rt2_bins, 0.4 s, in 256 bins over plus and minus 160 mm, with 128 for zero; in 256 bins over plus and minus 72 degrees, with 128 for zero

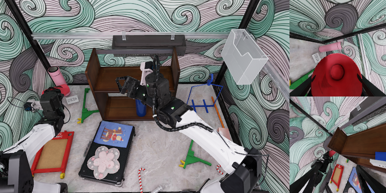R 349 18 408, 71 68 -19, 37 -59 -72, 90. L 424 406 256, 83 50 -23, 35 -15 93, 74. Camera -127 -54 880, 65 0 -76, -1 -100 -1

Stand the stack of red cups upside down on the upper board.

0 145 141 134 137 128 133 20 97 91 175 95 81 135 170
